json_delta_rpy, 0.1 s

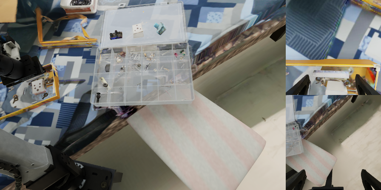R 278 -273 325, 47 0 -88, -1 -100 -1, 93. L 279 494 37, 30 20 -93, 56 -83 1, 79. Camera 54 -6 559, 37 17 -91, 20 -97 -10

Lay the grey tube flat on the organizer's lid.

{"left": {"grip": 0.86}}
